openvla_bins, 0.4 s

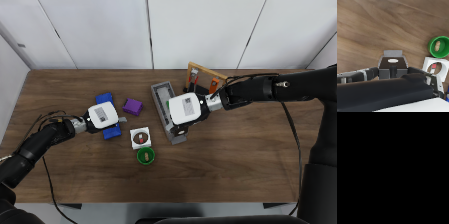R 46 49 743, 2 54 84, -95 29 -16, 49, tips -49 123 171, -45 188 168, -39 123 101, -55 122 97, -76 121 92. L -223 55 860, -5 33 94, 94 -29 15, 84, tips 33 103 180, 32 208 174, 27 120 107, 46 120 106, 66 124 106. Camera 828, 0 -47 -88

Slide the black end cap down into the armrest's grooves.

128 128 128 128 128 128 0 128 128 128 128 128 128 128 128 128 128 128 128 128 128 128 127 131 131 126 130 131 246 128 128 128 128 128 128 128 128 128 128 128 128 128 128 128
